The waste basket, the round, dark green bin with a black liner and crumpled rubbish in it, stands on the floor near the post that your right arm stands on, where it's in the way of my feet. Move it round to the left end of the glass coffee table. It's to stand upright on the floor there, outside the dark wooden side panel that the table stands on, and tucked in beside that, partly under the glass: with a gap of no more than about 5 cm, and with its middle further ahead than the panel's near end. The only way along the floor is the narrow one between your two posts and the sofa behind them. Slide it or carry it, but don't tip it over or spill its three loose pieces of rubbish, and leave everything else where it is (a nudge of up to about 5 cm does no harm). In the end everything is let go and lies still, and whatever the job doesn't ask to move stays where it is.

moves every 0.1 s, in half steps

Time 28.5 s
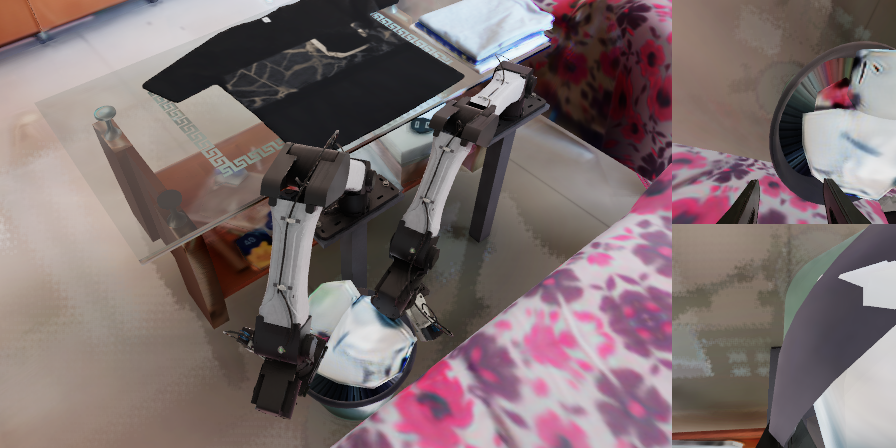C549 R521779423488599508421496439003 L474750377504596529543472586047

R479488501501504506498 L500502477
R478488498499504507498 L501500483
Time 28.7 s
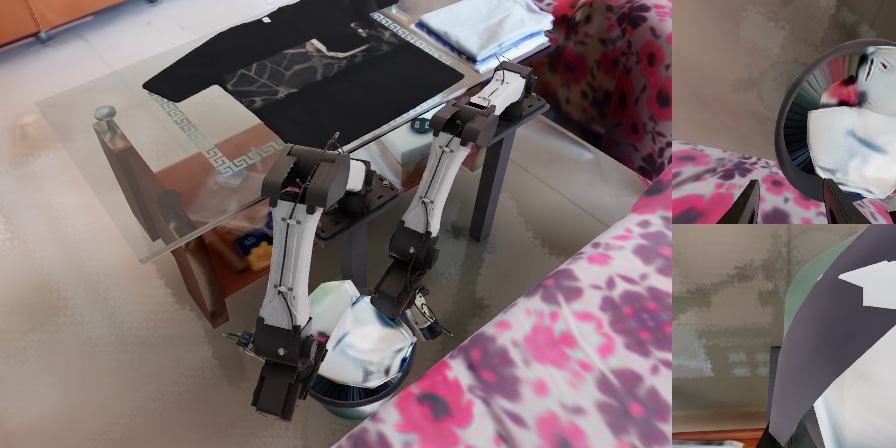C549 R520779424488599508421496439003 L474750375503596528543473586047

R478488498499504507498 L500500490
R483490496499502507498 L499500494
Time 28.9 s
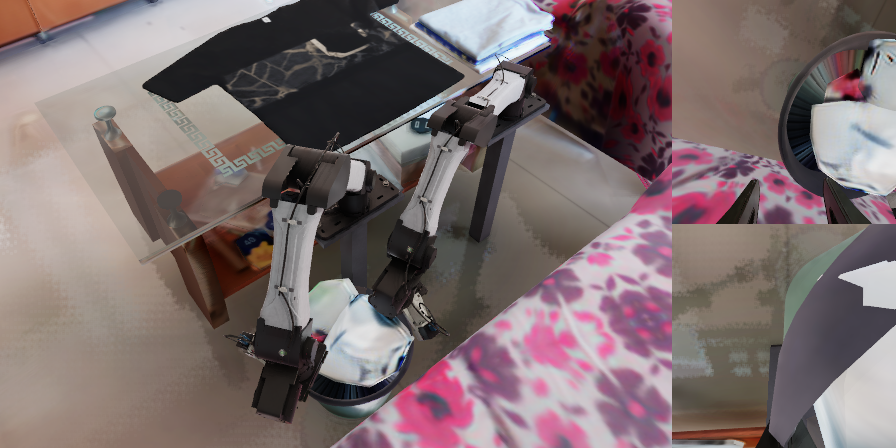C549 R520779424488599509420496440003 L474750375503596527543474586047

R488488493
R492490491
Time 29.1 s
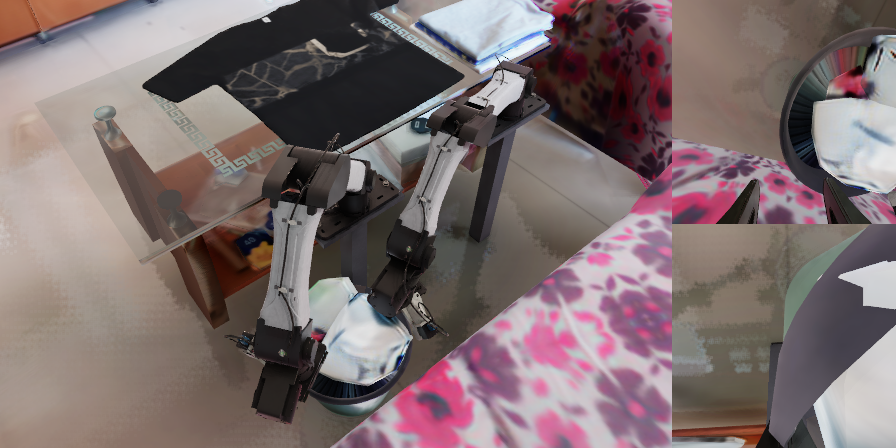C549 R519779425488599510420496440003 L474750374503596527543474586047

R495490491
R495490491
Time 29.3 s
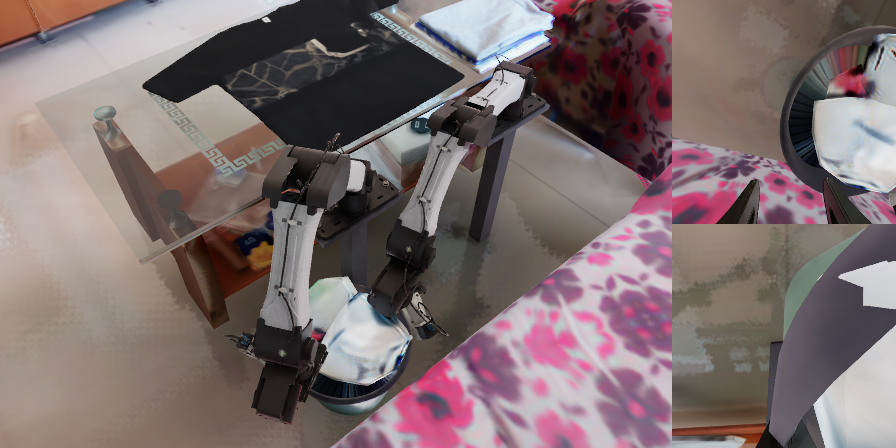C549 R519779425487599510420496440003 L474750374503596527543474586047

R495490491
R498492490
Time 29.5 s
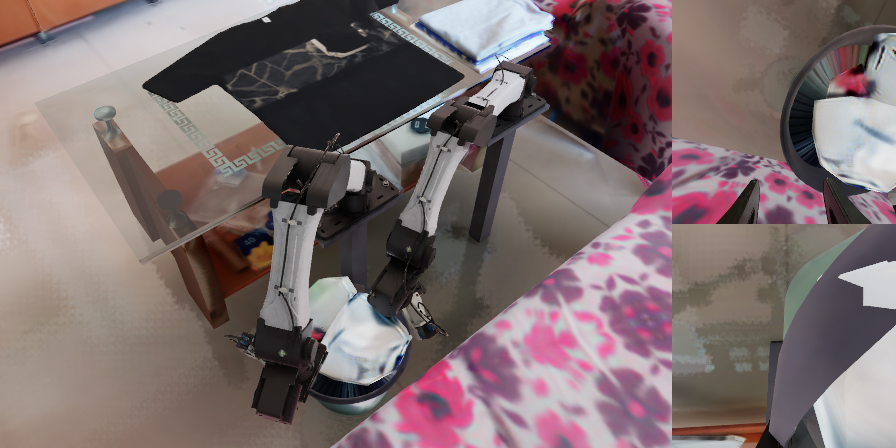C549 R519779425487599510420495440003 L474750374503596527543474586047

R498492490
R498492490
R496492492
R496492492
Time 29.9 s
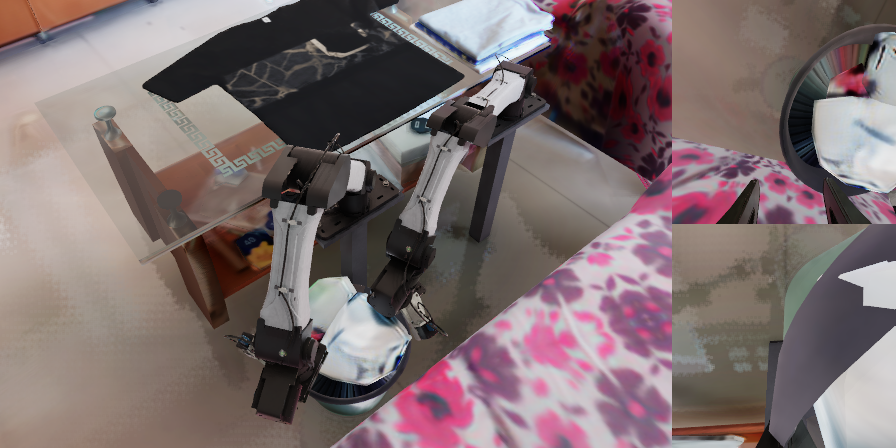C549 R518779425487599510420495440003 L474750374503596527543474586047

R498494493
R498494496
R498494496
R498494496
R500494497
R498494499
R498494499 L509530502503494500490
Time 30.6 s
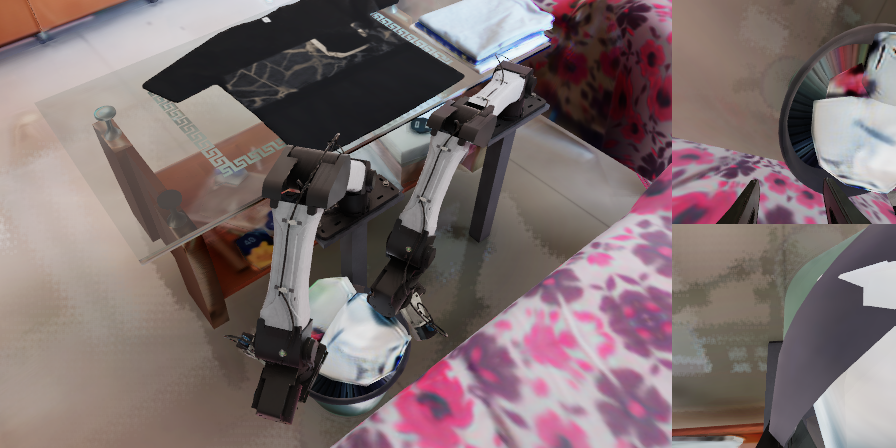C549 R518779424486599510420495440003 L474750374503596527543474586044

R498496499 L516558503503488500490
R500496500 L522578508504484498495
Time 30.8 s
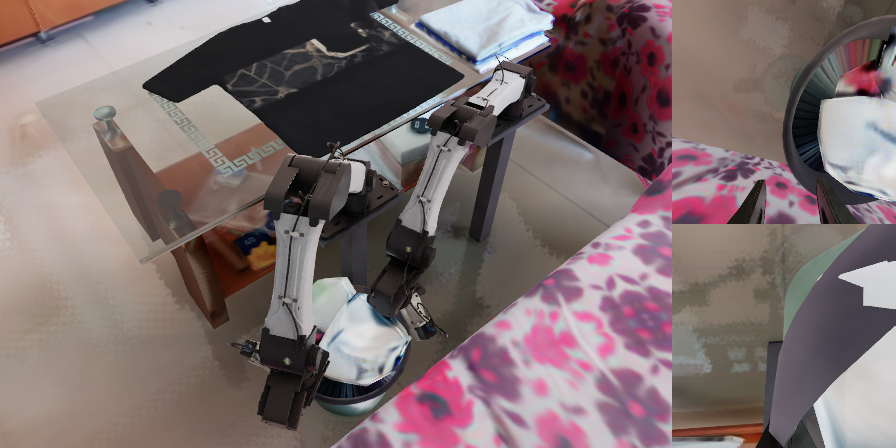C549 R518779424486599509420494440003 L475756373502596527541475587038

R500496500 L520580519507484498500
R500496500 L515576525507486498500
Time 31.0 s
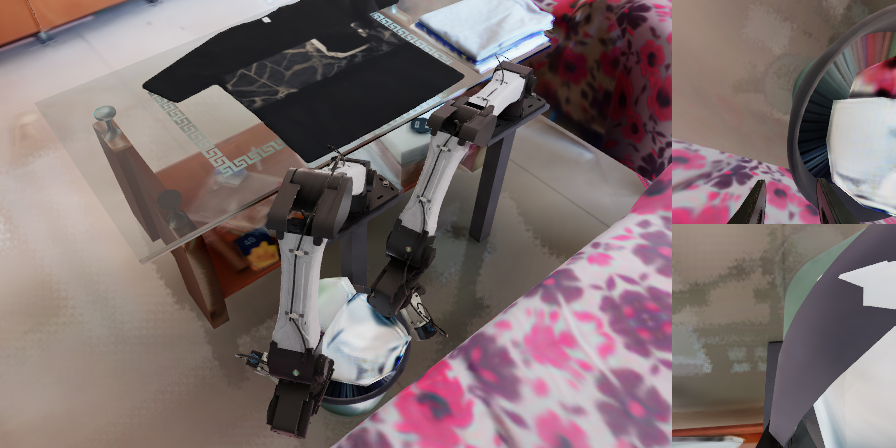C549 R518779424486599509420494440003 L477763373502596526539475589038

R500496500 L513568531508488499500
R500496500 L512554533508490499500
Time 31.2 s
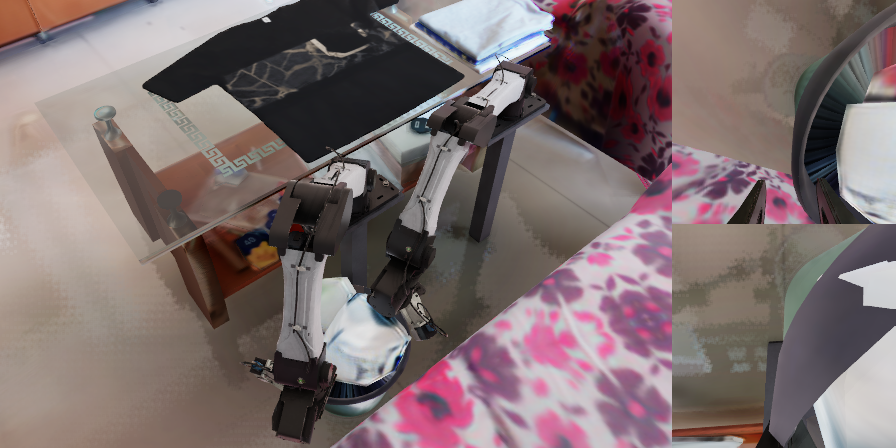C549 R518779424486599509420494440003 L478769373502596526537475590038

R500496500 L508544535508492499500
R500496500 L505536535507494501500
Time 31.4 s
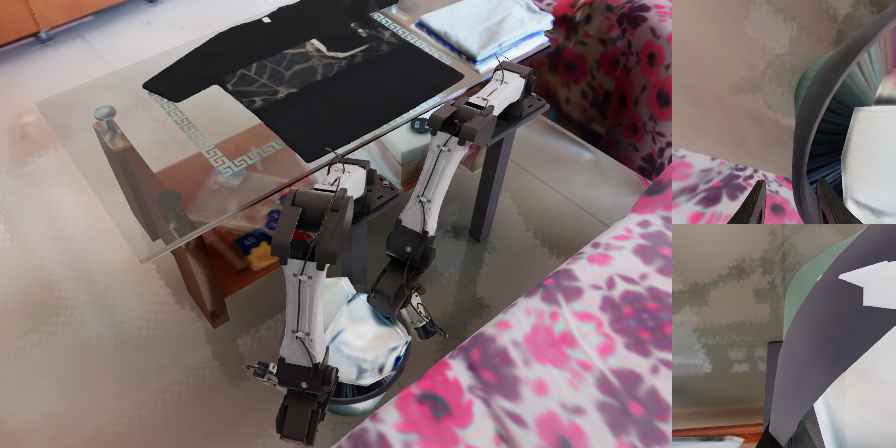C549 R518779424486599509420494440003 L479772373501596526536475590038

R500496500 L504532537507496501500
L504526537508496499500
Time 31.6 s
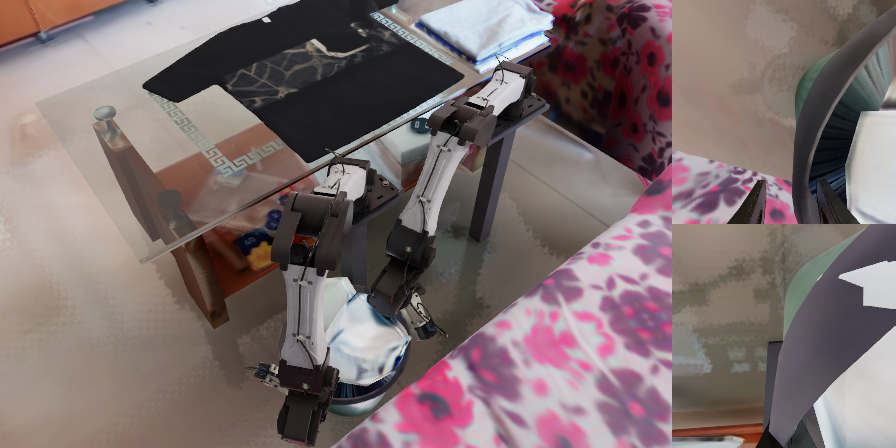C549 R518779424486599509420494440003 L479774374501596526536475590038

L505522535508496499500
L503520534508496499500
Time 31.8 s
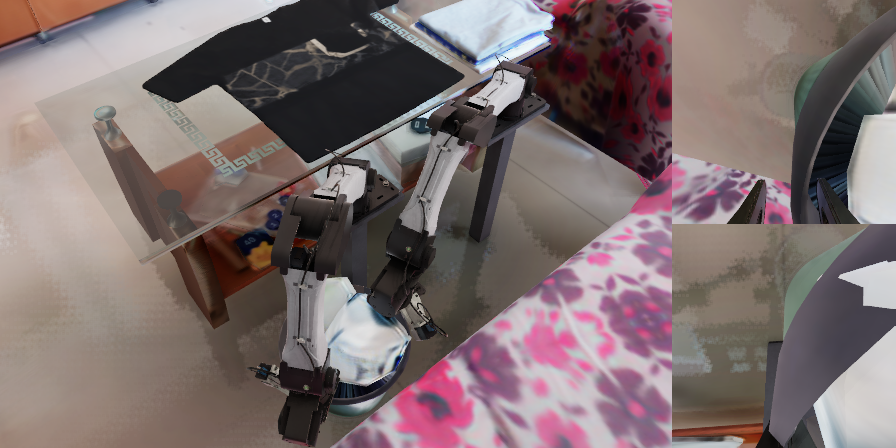C549 R518779424486599509420494440003 L479776375501596527536475590038

L503520534507496501500
L505520532507496501500
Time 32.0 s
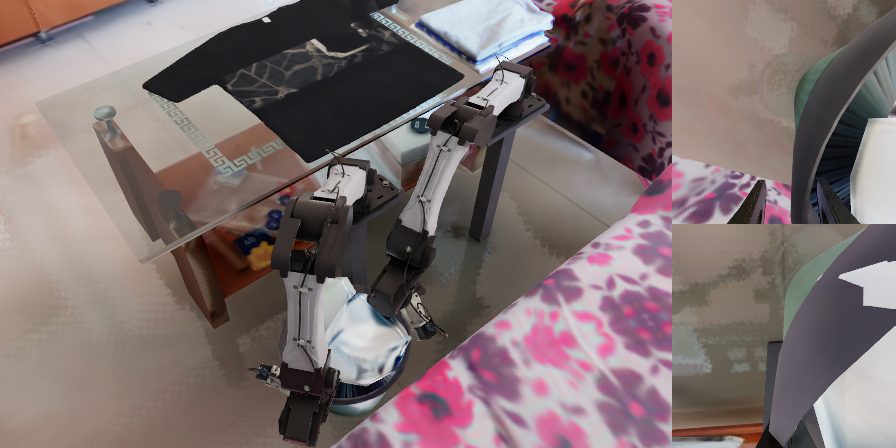C549 R518779424486599509420494440003 L479777375501596526536475590038

L505516532508496499500
L502510530508496499500
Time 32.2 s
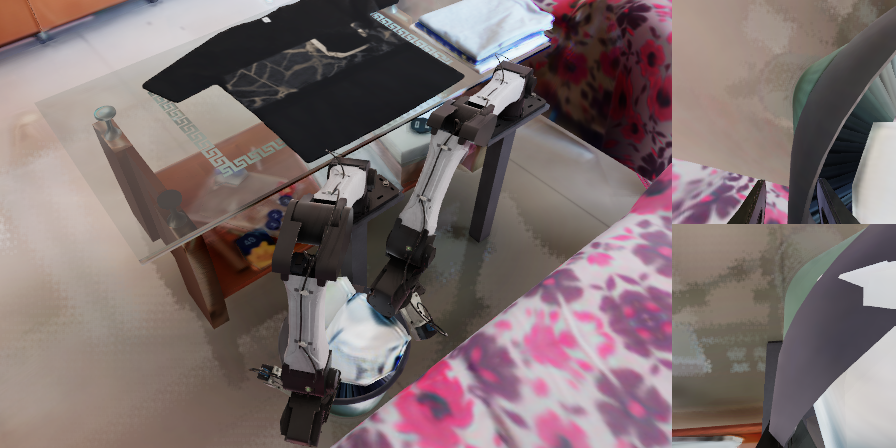C549 R518778424486599509420494440003 L480778376501596527535474590037

L501506527507496501500
R502502501 L500504523504496501500
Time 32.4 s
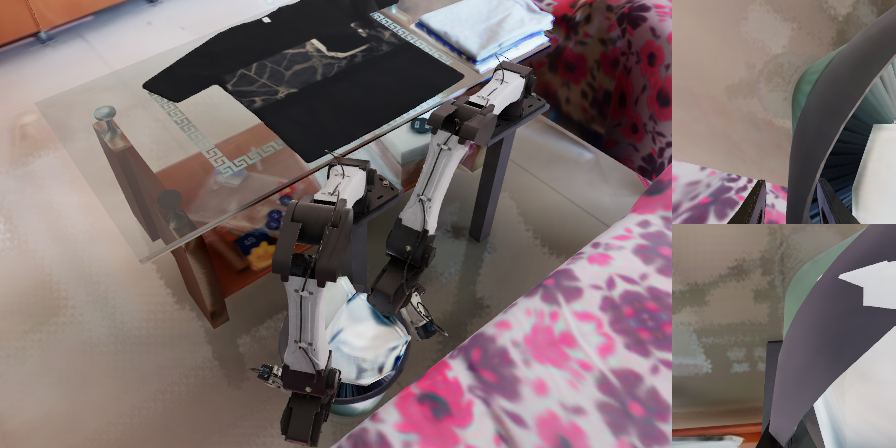C549 R518778424486599509420494440003 L480779376501596527535474590037

L500504523506496499500
L500502526507496501500
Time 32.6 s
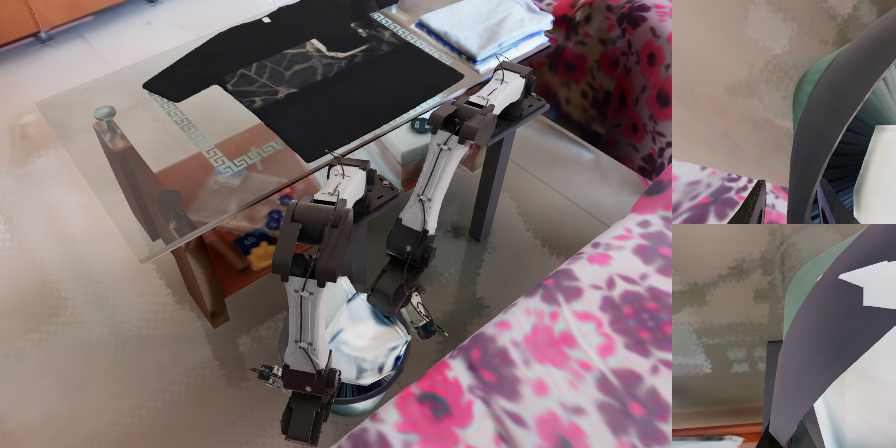C549 R518778424486599509420494440003 L480779376501596527535474590037

L499500520506496499500
L499500517
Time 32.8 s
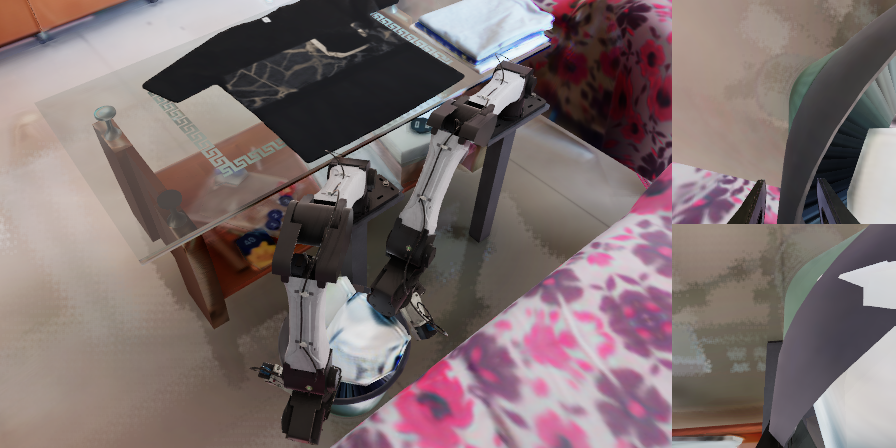C549 R518778424486599509420494440003 L480779378502596528534473590037

L497500510
L496498505
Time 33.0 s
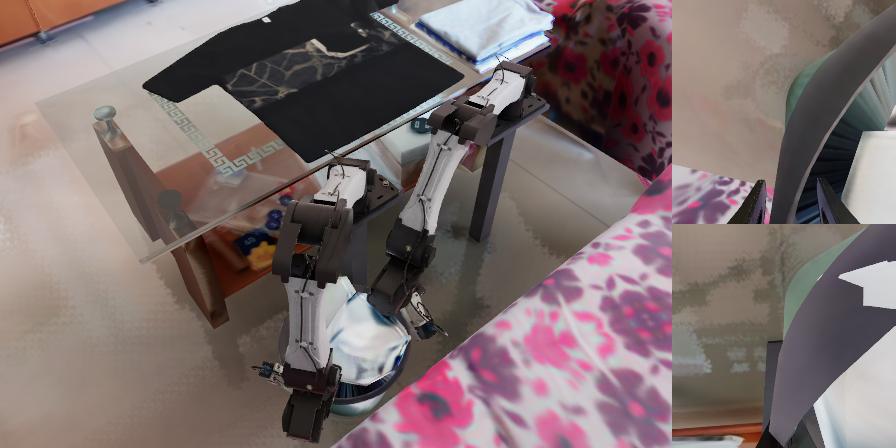C549 R518778424486599509420494440003 L480779379501596529533472590037

L497498500
hold
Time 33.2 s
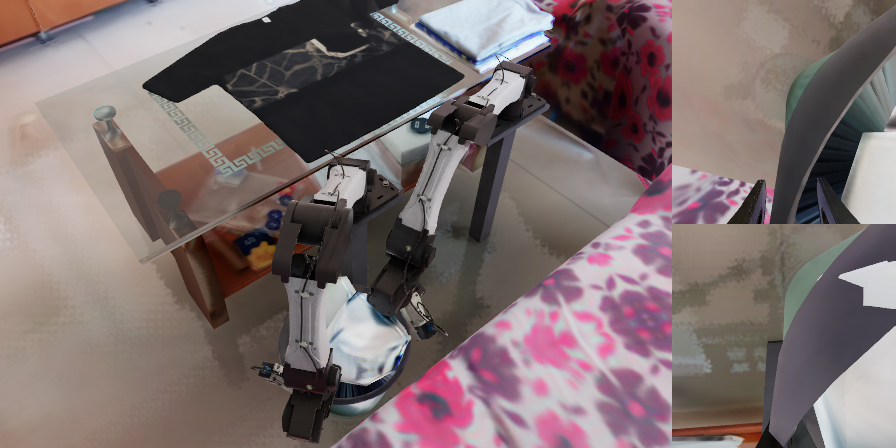C549 R518778424486599509420494440003 L480779379501596529533472590037

hold
L497498500500502500462
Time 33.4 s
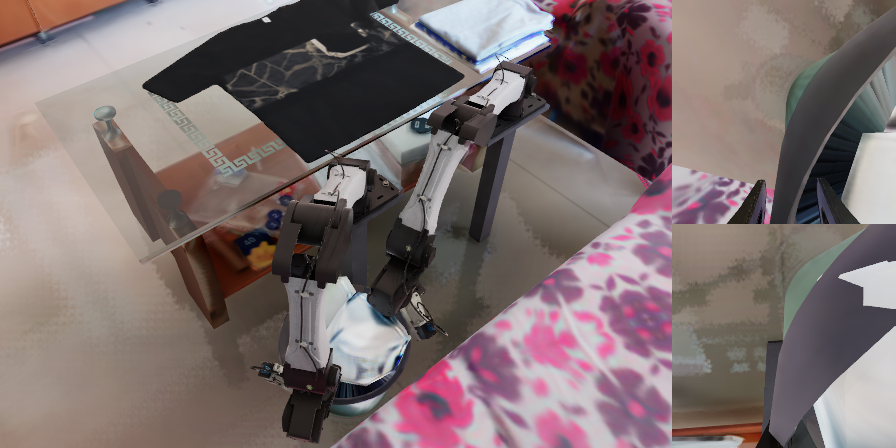C549 R518778424486599509420494440003 L480779379501596529533472590025

L497498500500502500462
L500498500500502500487
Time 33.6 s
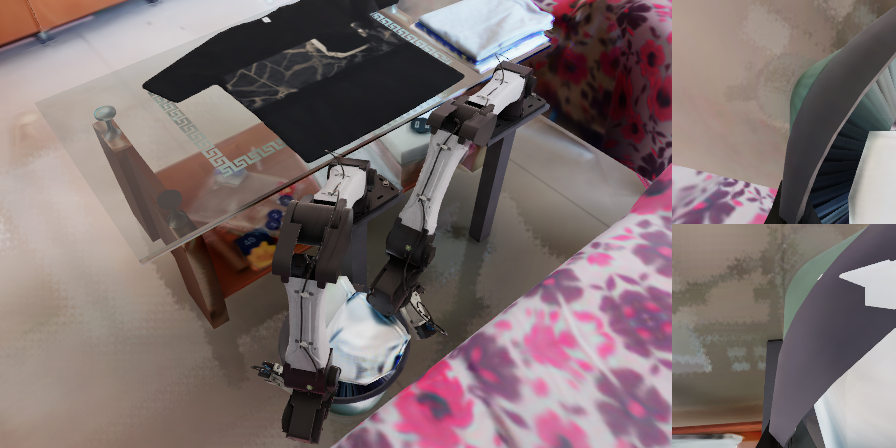C549 R518778424486599510420494440003 L479779378500596528536474590006

L503498505503496497495
L503498505503496497495
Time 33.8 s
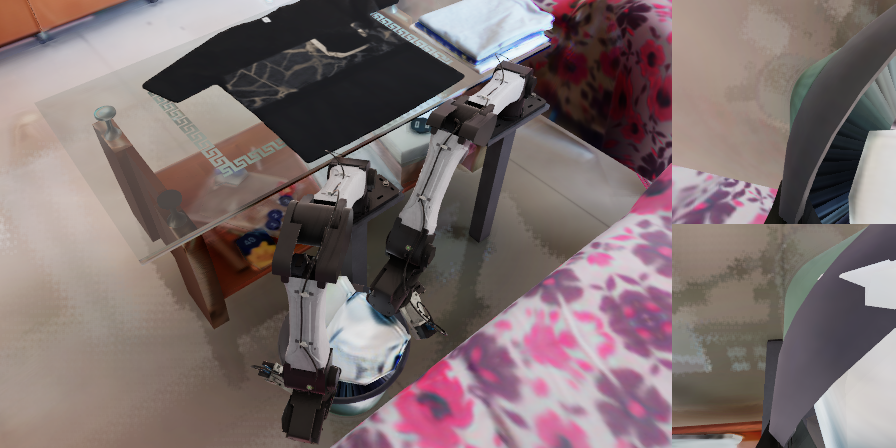C549 R518778424486598510420494440003 L479779378500596528536474590006

L502498504503496497495
L502498504
L502498504
L503498505
L503498503
L502498504
L502498504
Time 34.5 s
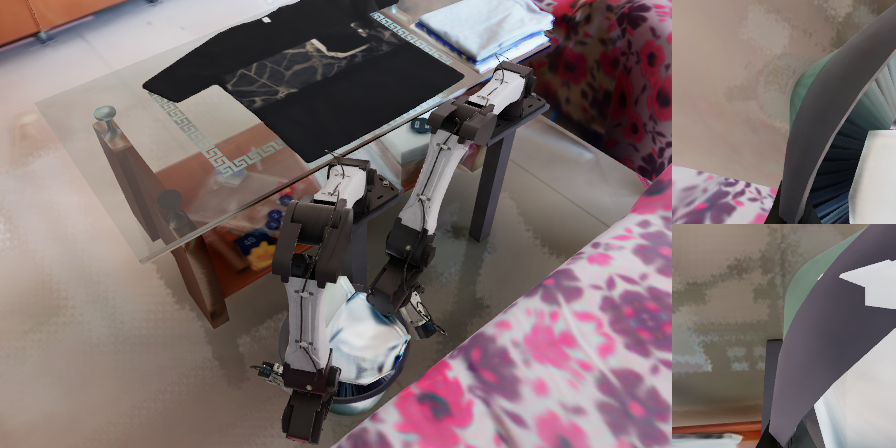C549 R518778424486598510420494440003 L479779378500596528536474590006

R503504500 L503500505
L503500505
L503500505
L502500504
R503504500 L502500504
L502500504
L503500503
R503504500 L503500503
L502500504
R503502500
R503504500
R503504500
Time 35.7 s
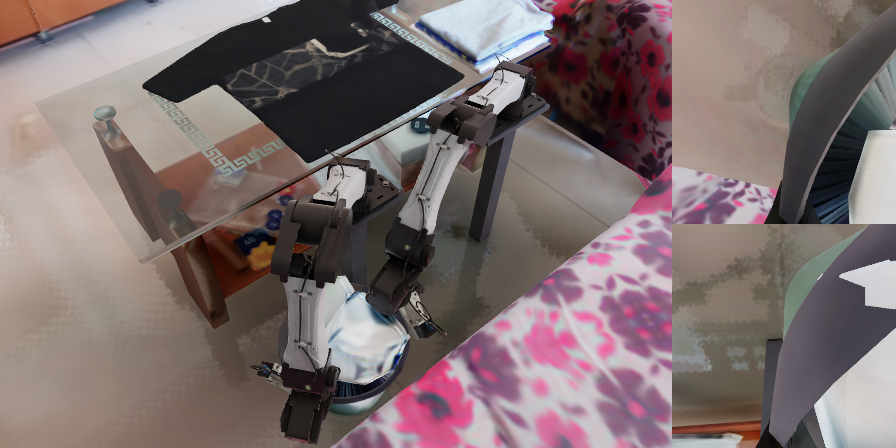C549 R517778425486598510420494440003 L479779378501596528536473590006

R503502500
hold
R503502500498502499531
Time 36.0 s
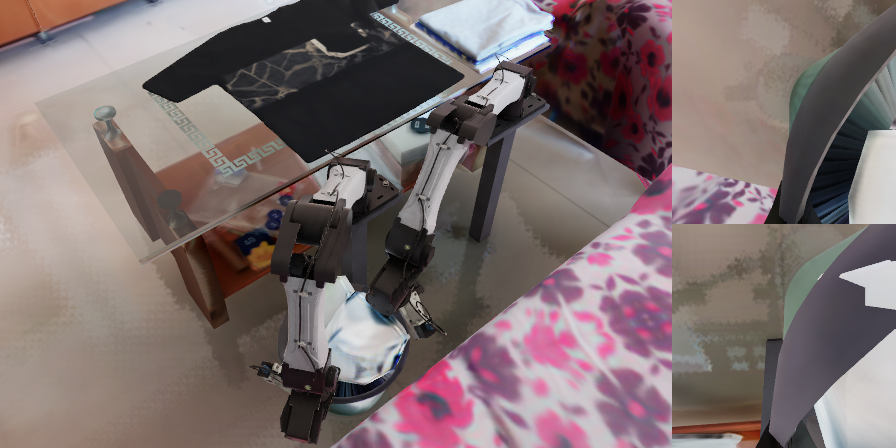C549 R517778424485598509420493441008 L479779378501596528534473590006

R503502500498502499531
R506502502503498497519 L497500497499506504495
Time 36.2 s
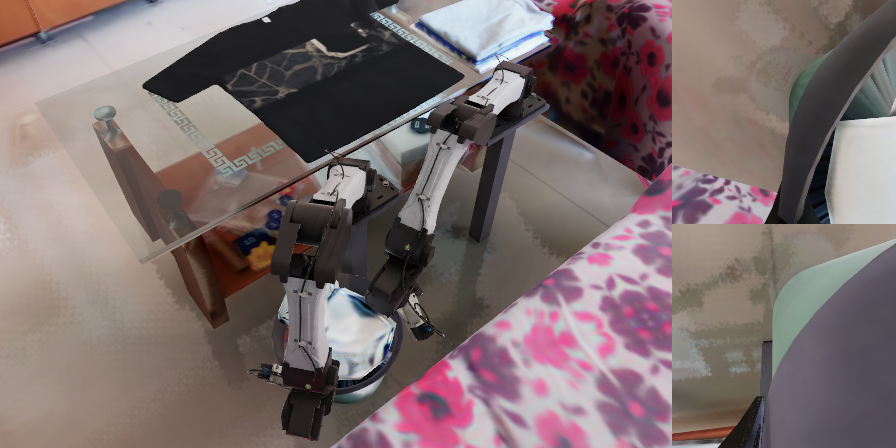C549 R516778423484598507418491443032 L480779381503594533523468592005

R510504510505494494500 L494502479493520512495
R508504509504494495500 L493502471490526512495
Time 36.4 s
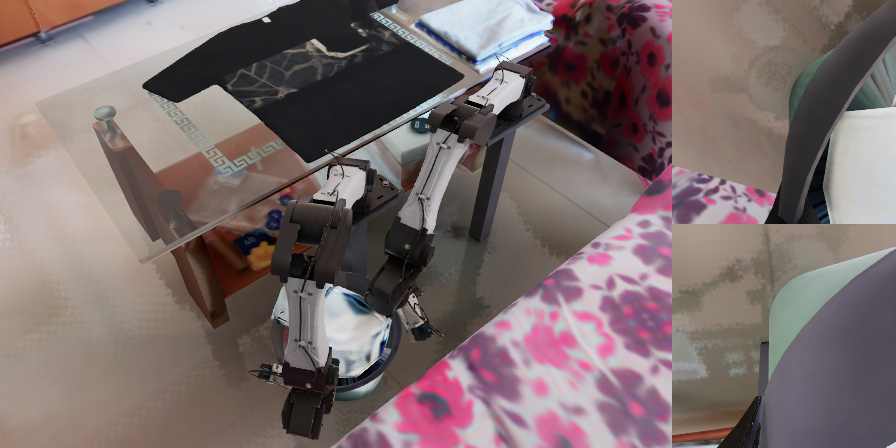C549 R516777422484598506418490443032 L480779381503595532522468592005

R510508513507494495500 L493502474491526514495
R511484514505494497500 L494496479493524512495
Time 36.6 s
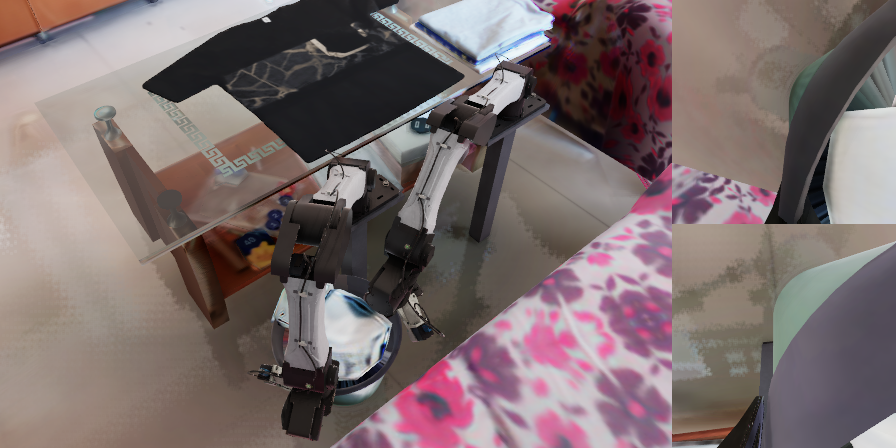C549 R516777423484599507419491443032 L480779380502595531524470592005

R510460513504496498500 L495490483496522512495
R511432512500496497500 L494486488497520510495
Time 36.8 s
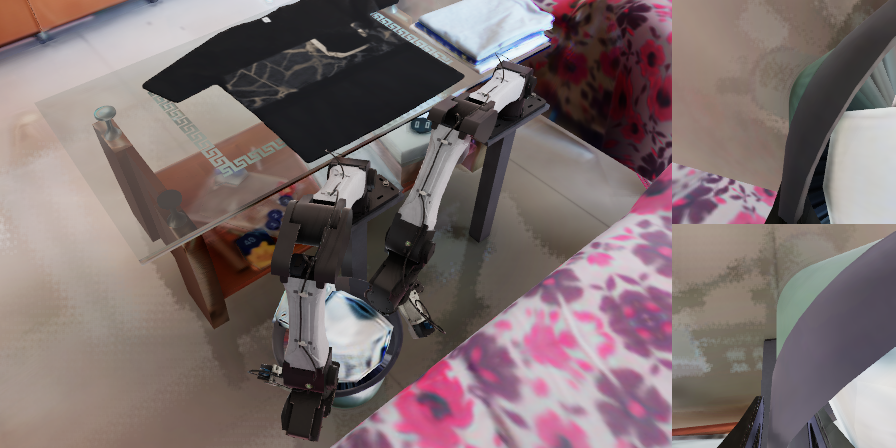C549 R517773423485599507419492442032 L480779380502595530526470592005

R514416511497496495500 L496480489498518509495
R514430514498496493500 L496478489497518507495
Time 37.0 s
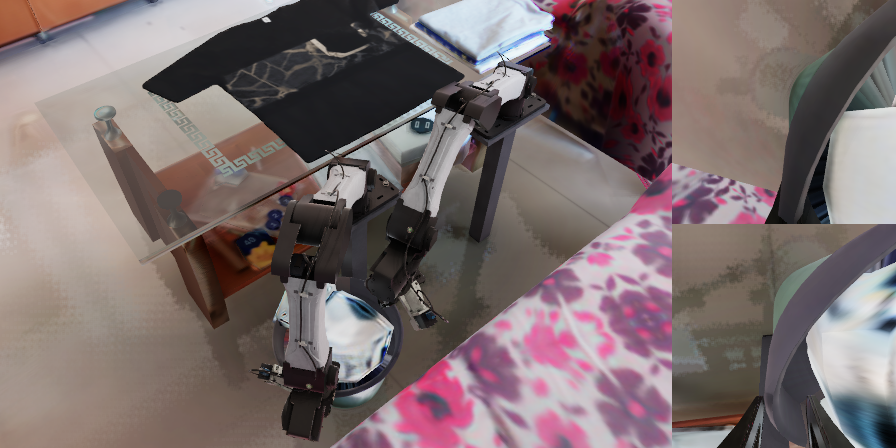C549 R517765422484599504419490442032 L480779380502595530526470592005

R519438521498496490500 L470472486497512507495
R524442530497498487500 L445468481497508507495
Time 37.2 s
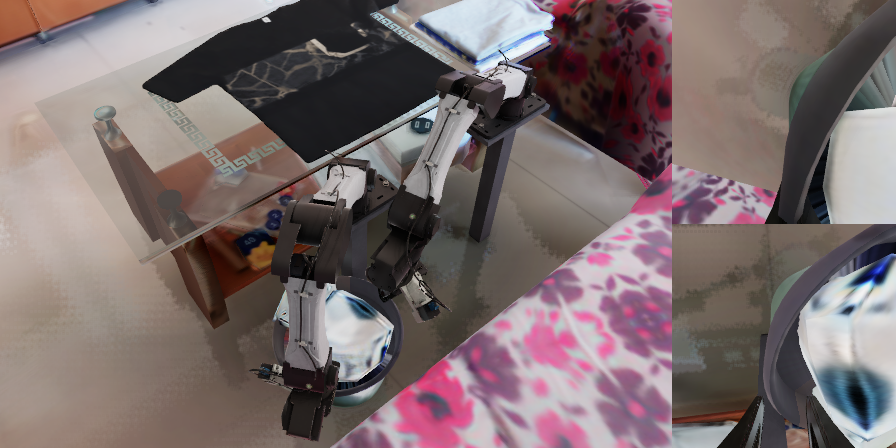C549 R518758422486599502420490441032 L480779380502595531526469592005

R526460531499498489500 L442466479495506509495
R523468526496498489500 L420470471492500509495
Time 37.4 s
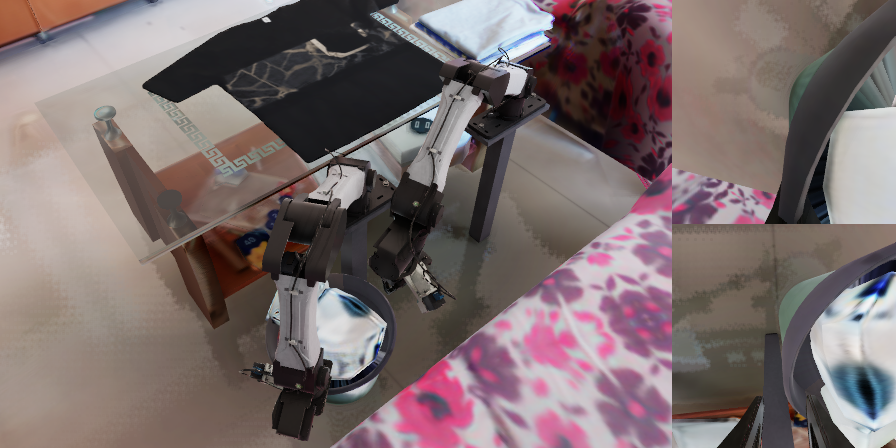C549 R520753422488599500420490441032 L476778380502595532525469592005

R521480528496498489500 L409472470492496509496
R523486535497498487500 L397472471492494509496
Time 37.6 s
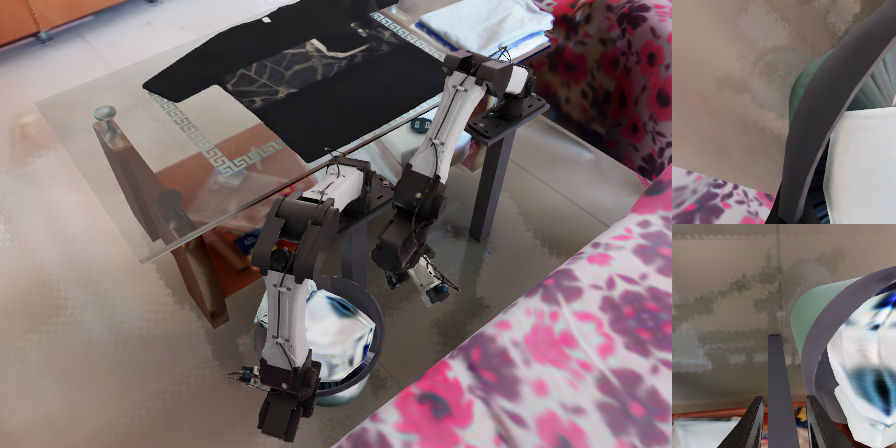C549 R522750424490600499420491440032 L470777378502595530522470593005

R514496527498498490500 L390478477495492509496
R504502521498500493500 L392482484500488510495
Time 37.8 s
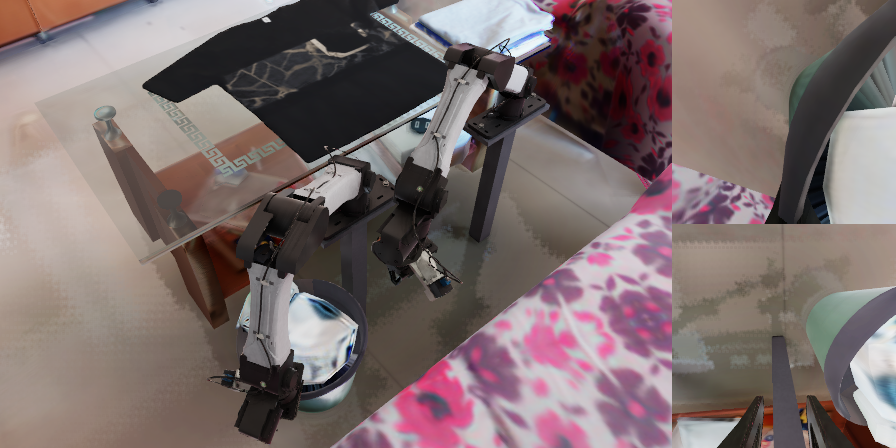C549 R523748424492600497420492440032 L462775376501596528518473594005

R500512518 L395490492501488508496
R502516520 L396500498502486510496
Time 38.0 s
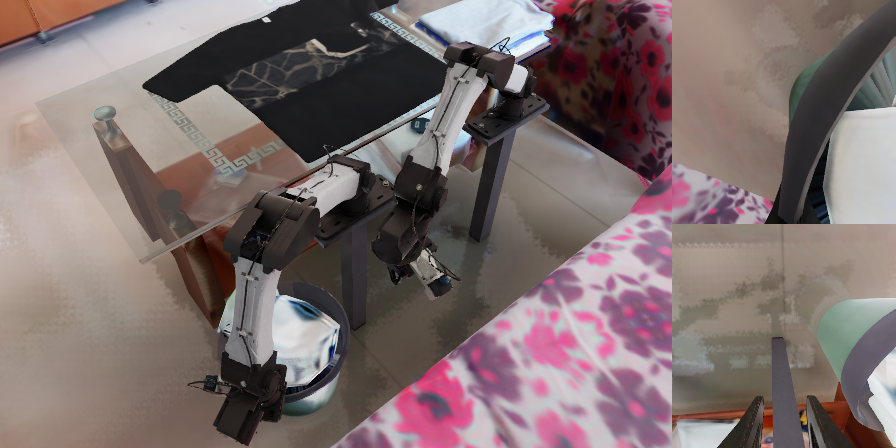C549 R523748424493600496420492440032 L454775374499597526513474596005

R500514518 L397502506505488509496
R500514518 L396502508505488509496
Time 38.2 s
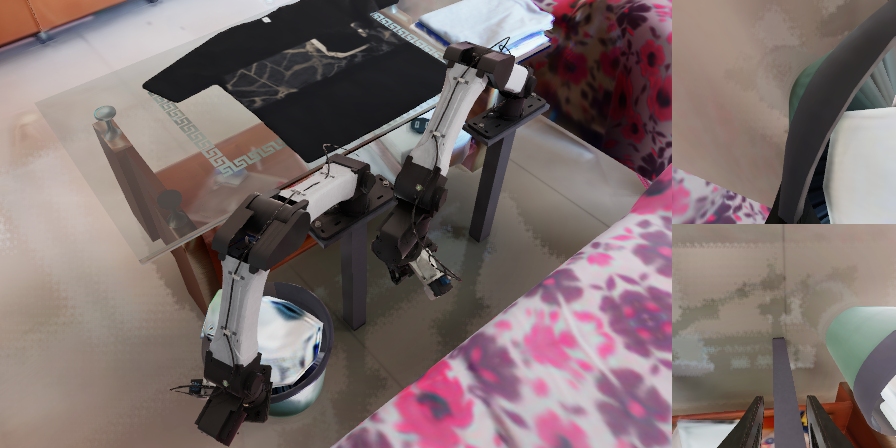C549 R523749425493600497420493440032 L448775374499596526508474596005

R499512517 L393498505504488511495
R498506509 L389496503503488513496
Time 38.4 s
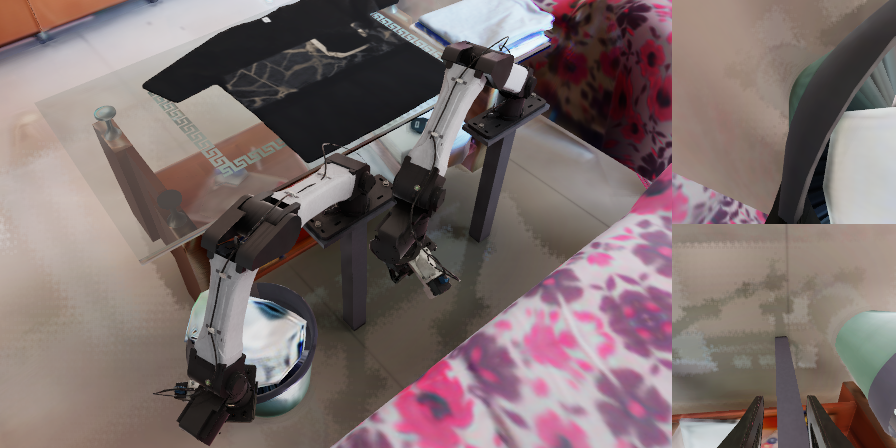C549 R523750426494600497420493440032 L441776374498597526503474597005

R499502504 L388494504504488514496
L386494508504488514496
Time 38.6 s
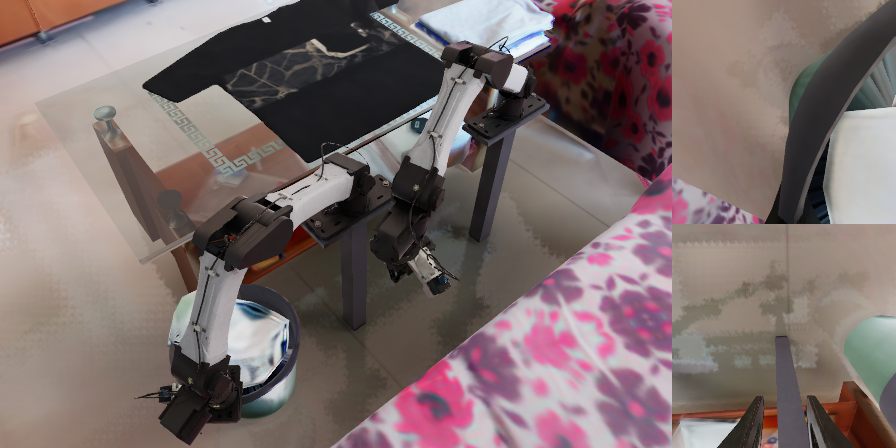C549 R523750427494600498420494440032 L434776373497597525498475597005

L385494512504488514496
L383492513504488514496
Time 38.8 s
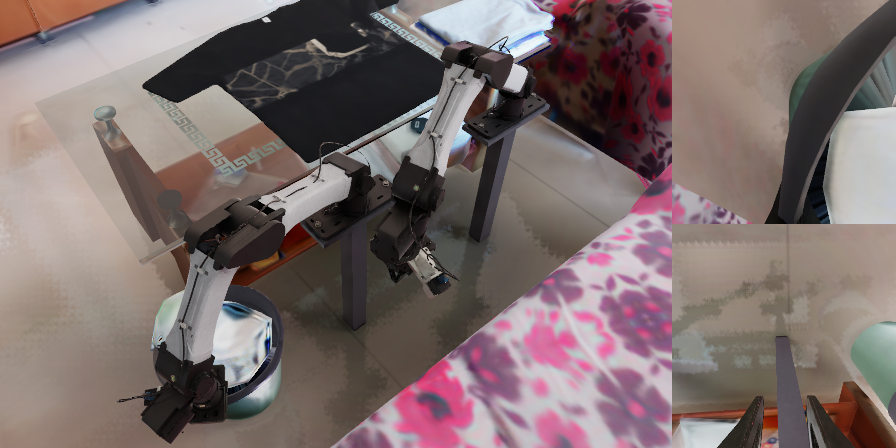C549 R523750427494600498420494440032 L427776373497597524493476597005

L382492518506488515496
L381490522505488517496
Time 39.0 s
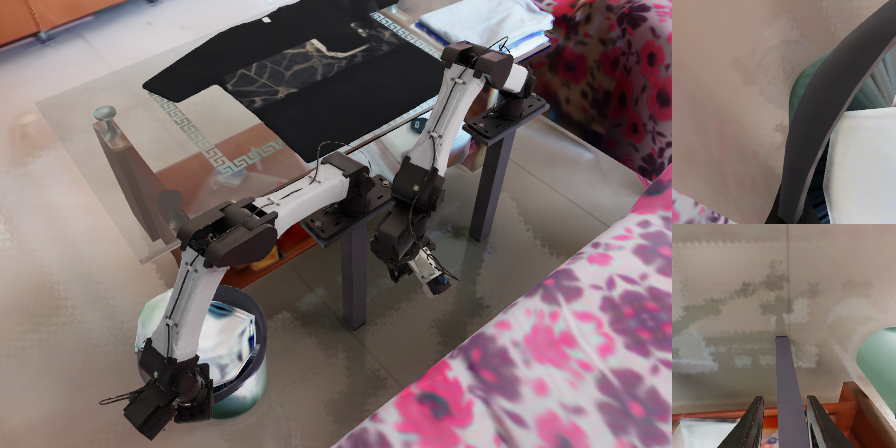C549 R523750427494600498420494440032 L420777374496597523488476596005

L380488524506488518496
L381486532506488518496
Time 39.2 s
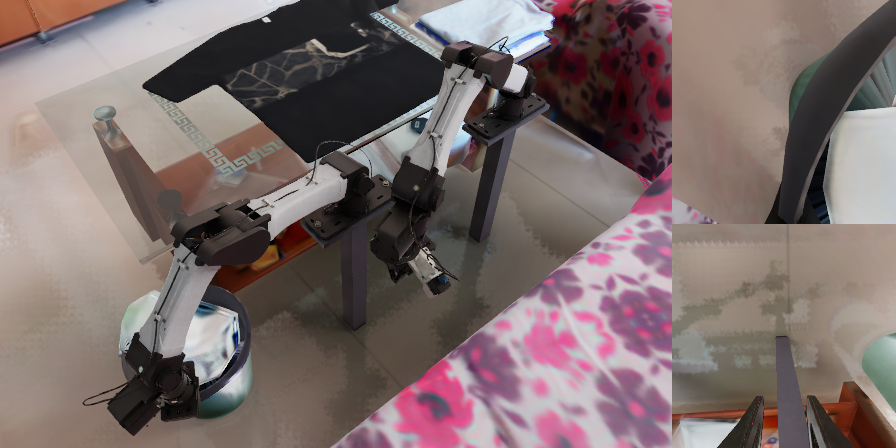C549 R523750427494600498420494440032 L413777375495597523483477596005

L382486538506488518496
L382486543506490518496
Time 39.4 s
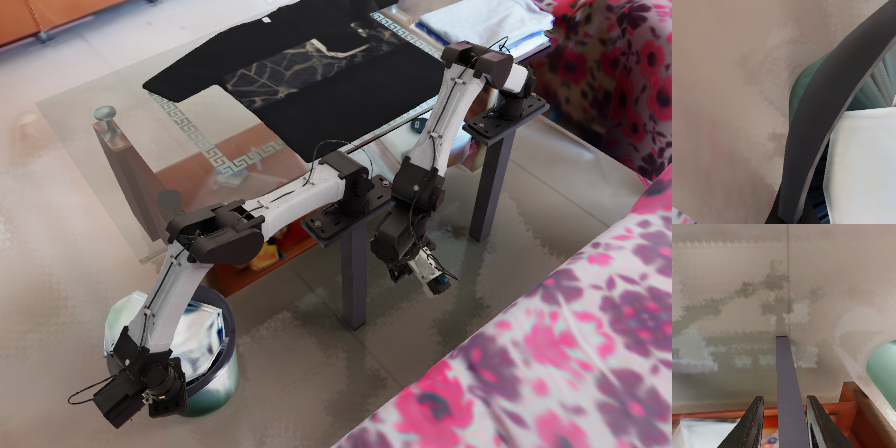C549 R523750427494600498420494440032 L406778377494598521478478595005

L386484554506492518496
L388484561508492519496
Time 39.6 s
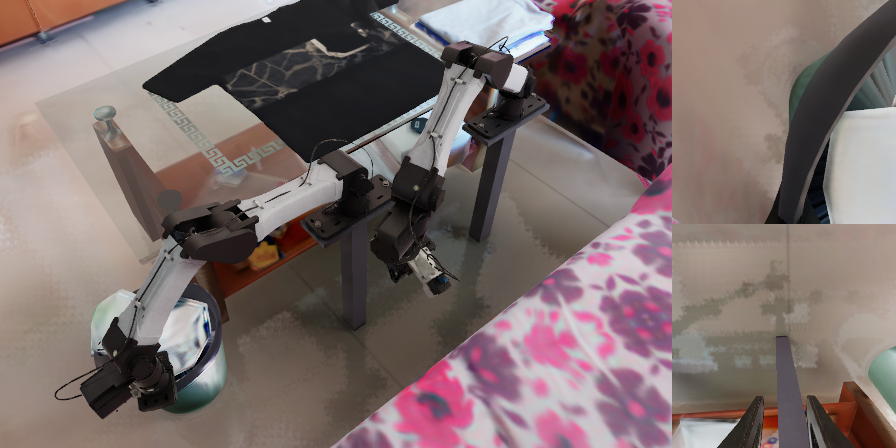C549 R523750427494600498420494440032 L400778381494598521473478594005

L392484567508492519496
L398486572506494521496
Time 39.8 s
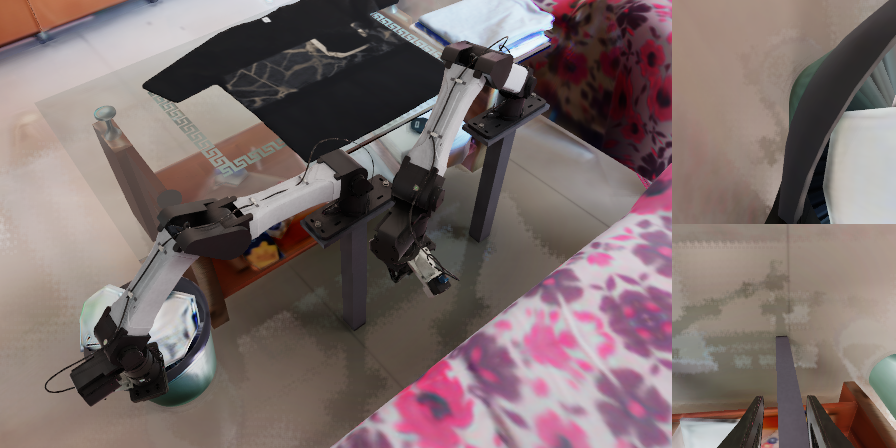C549 R523750427494600498420494440032 L395778386493598521469478593005

L406488578506496521496
L414492580506498518496
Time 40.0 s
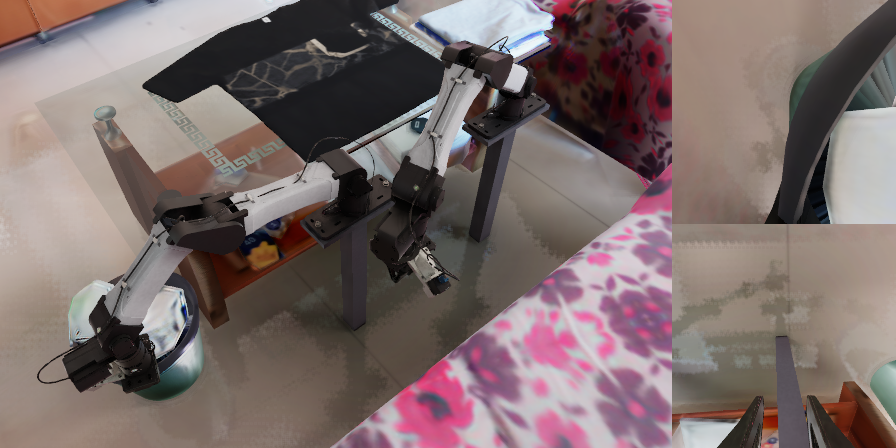C549 R523750427494600498420494440032 L389779390490598519466478592005

L439490566509500515496
L451492561507504513496
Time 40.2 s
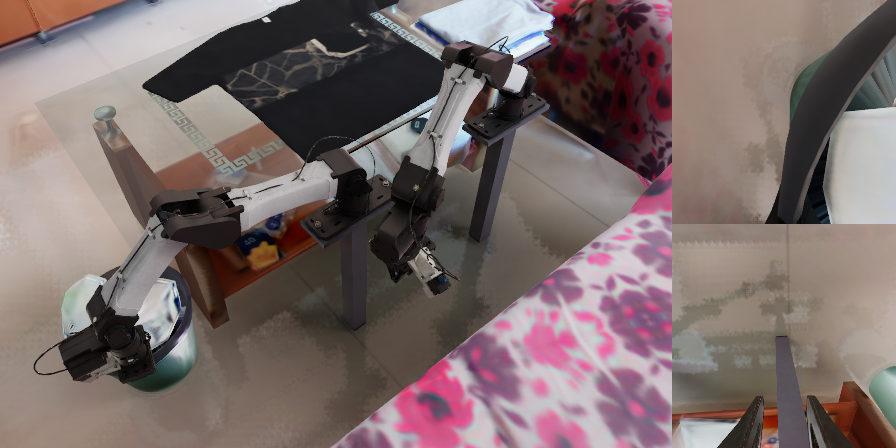C549 R523750427494600498420494440032 L386780395489597520464477590005

L457494553507504513496
L460492550504506514496
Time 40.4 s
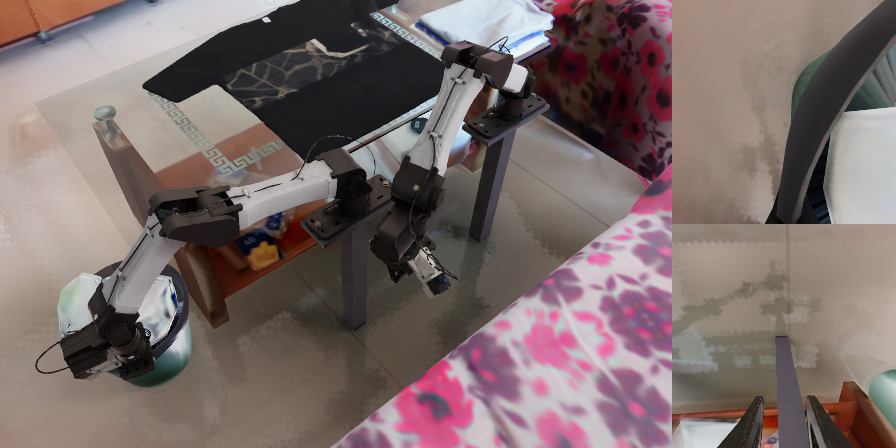C549 R523750427494600498420494440032 L385781397488597521461476589005

L460490550503508513496
L462488547503510513496
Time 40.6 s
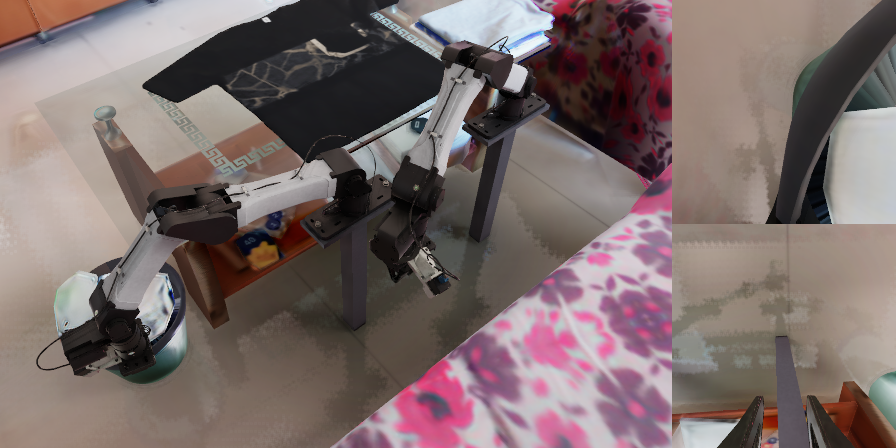C549 R523750427494600498420494440032 L384781400487597521460476588005

L466488542501512511496
L469492534501514511496
